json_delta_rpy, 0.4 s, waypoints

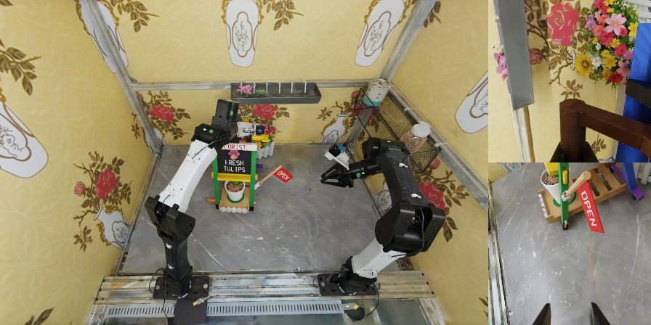R 304 -235 268, 14 78 -61, 87 -39 -29, 31. L 481 95 387, 84 -18 -51, -51 4 -86, 16. Camera -140 64 889, 65 0 -76, -1 -100 -1

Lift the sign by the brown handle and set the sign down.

{"right": {"position": {"x": -0.1, "y": 0.0, "z": 0.0}, "grip": 0.34}, "left": {"position": {"x": -10.1, "y": 3.3, "z": 30.6}, "rotation": {"roll": -1.4, "pitch": -3.7, "yaw": 0.8}, "grip": 0.00}}
